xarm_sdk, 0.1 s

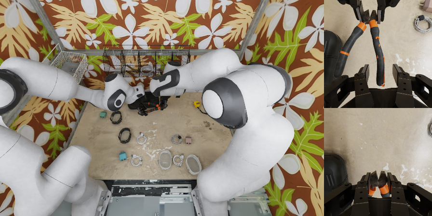R 489 -60 154, -3 20 -98, -99 -13 1, 29. L 443 49 160, 9 -40 -91, -98 -22 0, 42. Camera -121 -53 880, 63 -1 -77, -1 -100 0
right.set_servo_cartesian([488.7, -59.9, 153.6, 179.6, 11.5, -82.7])
right.set_gripper_position(287)
left.set_servo_cartesian([443.5, 49.3, 159.7, -180.0, -24.4, -77.2])
left.set_gripper_position(421)

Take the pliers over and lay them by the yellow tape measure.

right.set_servo_cartesian([488.4, -61.6, 153.8, 179.5, 11.6, -82.4])
right.set_gripper_position(3)
left.set_servo_cartesian([442.4, 54.8, 170.2, -180.1, -22.2, -77.6])
